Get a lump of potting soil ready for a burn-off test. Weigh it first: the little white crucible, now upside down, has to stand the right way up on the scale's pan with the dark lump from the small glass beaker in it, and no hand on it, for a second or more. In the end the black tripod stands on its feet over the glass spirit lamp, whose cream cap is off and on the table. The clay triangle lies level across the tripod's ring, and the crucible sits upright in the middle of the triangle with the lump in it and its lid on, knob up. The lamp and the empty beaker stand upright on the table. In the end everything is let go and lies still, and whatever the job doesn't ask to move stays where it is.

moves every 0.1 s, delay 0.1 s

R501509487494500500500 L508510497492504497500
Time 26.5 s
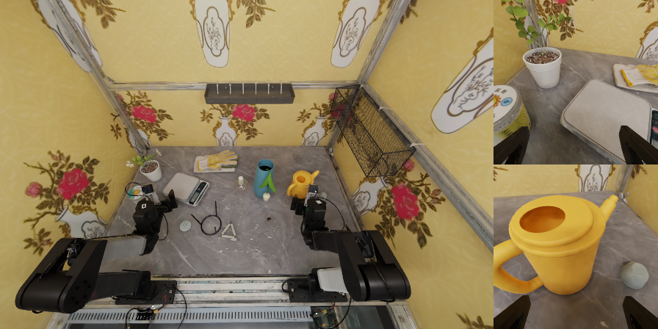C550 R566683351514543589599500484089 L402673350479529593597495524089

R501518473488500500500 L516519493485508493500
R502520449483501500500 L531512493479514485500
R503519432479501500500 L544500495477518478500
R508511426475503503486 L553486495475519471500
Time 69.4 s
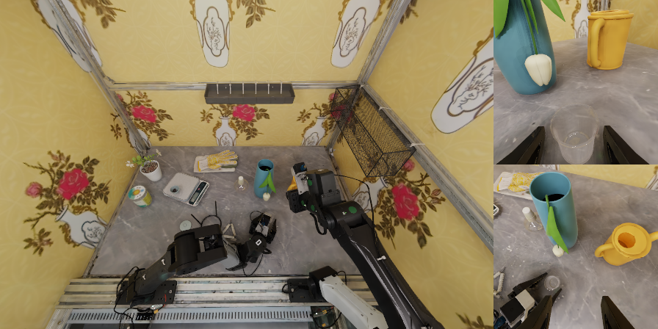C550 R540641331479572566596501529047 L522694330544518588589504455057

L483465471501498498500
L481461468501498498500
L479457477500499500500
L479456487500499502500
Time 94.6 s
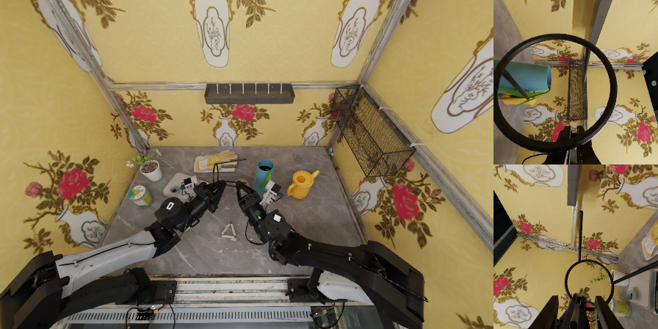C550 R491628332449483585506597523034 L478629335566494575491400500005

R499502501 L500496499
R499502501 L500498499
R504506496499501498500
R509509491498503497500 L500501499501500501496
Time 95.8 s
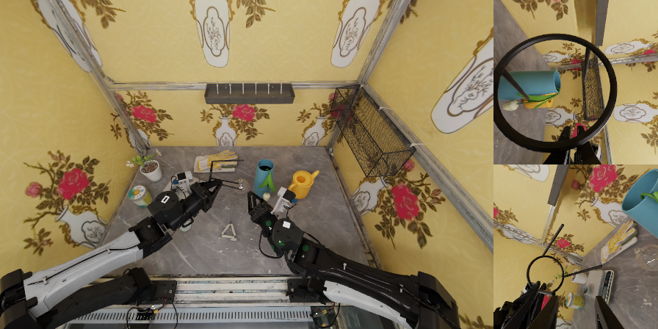C550 R506632327458508590551584516034 L475624334563511577523403495005

R561517501488506446500 L498529512503501555496
R564520496483502448500 L502535515502503555496
R567519488479499452500 L505540517502505556496
R569518482476496455500 L506541518502507555496
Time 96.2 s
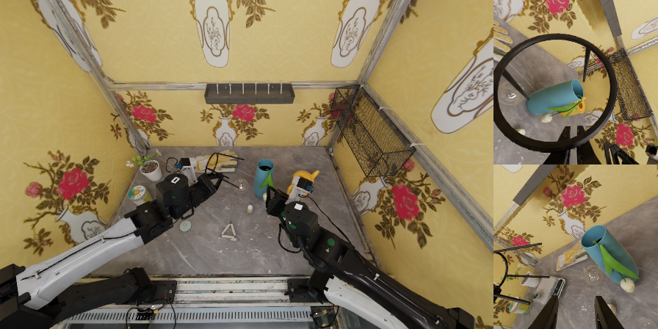C550 R527631329477532592584555502034 L477626340554533577563423488005

R567516474473493460500 L509542520502510554496
R566515469470491465500 L510542522502512553496
R560510465470490470500 L514545525502513549496
R554507464472489474500 L517546528502513546496
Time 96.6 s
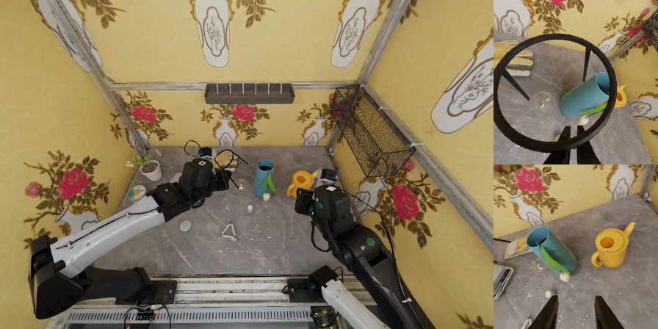C550 R549629325494554584596527490034 L483633348545550574586454479005

R538505473478489479500 L519550529502511537496
R528502483485490483500 L520551530502508529496
R510501490491490489500 L512546521500505520496
R502501495495492493500 L507537515500502513496
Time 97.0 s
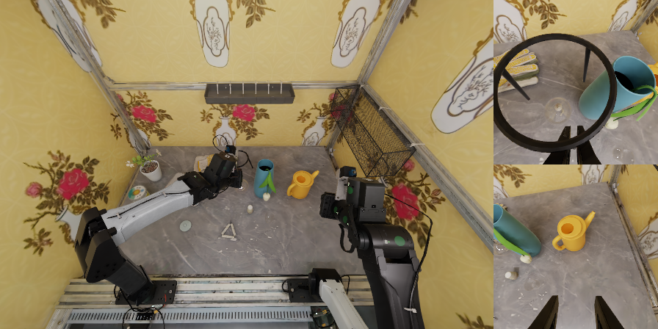C550 R565628319505569572599506487034 L491647358536562570593483467005

R498500497497494496500 L502519508501500508496
R499499499499496497500 L501507505502499505496
R499498500500497498500 L500504503501499504496
R500497501 L499505503501498504496
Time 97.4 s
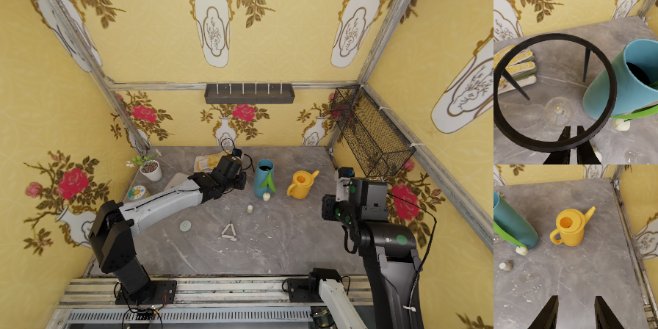C550 R565629317505571570600501492034 L492652360534564568593489464005

R500497501 L498506502500498504496
R500498501 L498507501500498504496
L497507501499498504496
L497506500499498503496
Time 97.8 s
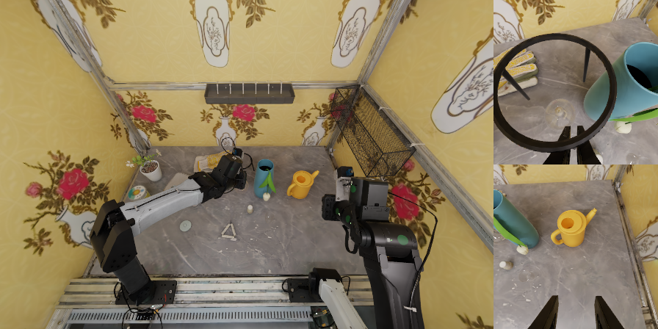C550 R565628318504571570600500494034 L492652361533564569593490465005

L497505500
L497504498
L499503498
L499502498
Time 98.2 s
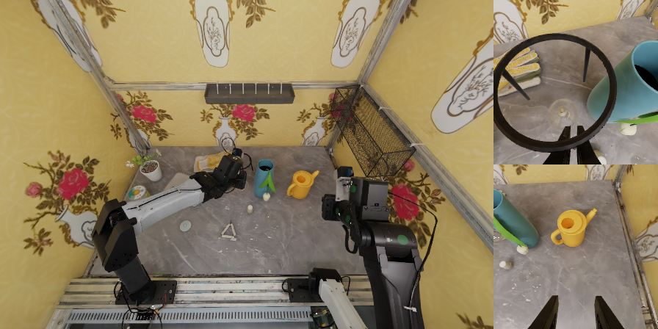C550 R565628318504571570600500494034 L492653362531564570594492466005

L500502499
hold
hold
hold
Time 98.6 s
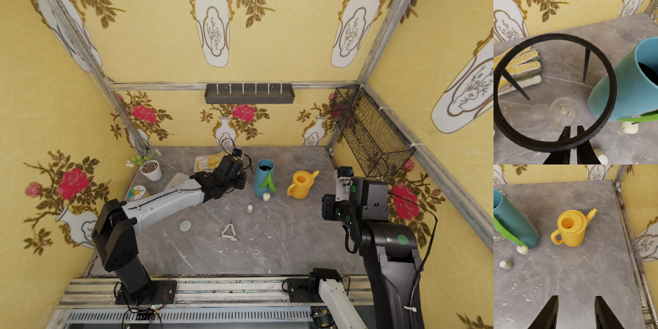C550 R565628318504571570600500494034 L491654362530565570594492466005

L503503501502501499496
L504506503503502498496
L504520503504503499496
L502535502504503501496
L501546500502503502496
L501546501502503501496
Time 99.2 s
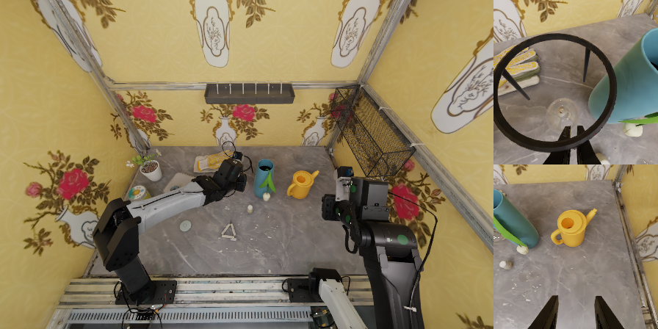C550 R565628318504571570600500494034 L492659362531564570593493465005

L501539501502502500496
L501533501502502499496
L501526501
L500522500502501499496
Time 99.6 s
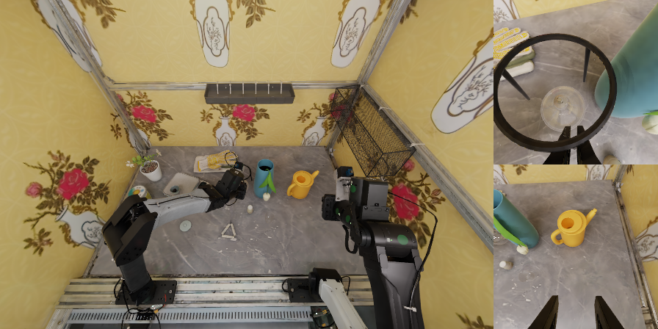C550 R565628318504571570600500494034 L491674361530566569593495464005

L500518499
L499516499501501500496
L499513499
L498512498
